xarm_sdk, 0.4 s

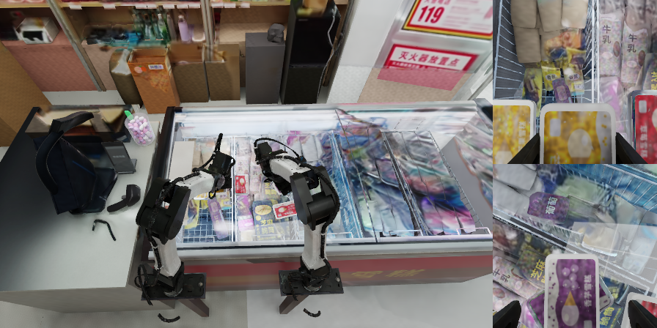R 377 -189 54, 26 -45 -85, -90 -44 -4, 93. L 395 87 40, 52 0 -85, 2 -100 1, 60. Camera -182 -7 991, 57 -2 -82, -3 -100 0
right.set_servo_cartesian([377.1, -188.7, 54.3, -177.2, -31.4, -65.6])
right.set_gripper_position(844)
left.set_servo_cartesian([394.8, 86.8, 39.9, 179.2, -31.4, 1.5])
left.set_gripper_position(542)

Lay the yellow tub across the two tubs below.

right.set_servo_cartesian([380.1, -187.6, 25.6, -176.8, -31.3, -65.5])
right.set_gripper_position(850)
left.set_servo_cartesian([396.6, 86.1, 11.6, 179.3, -31.7, 2.3])
left.set_gripper_position(522)
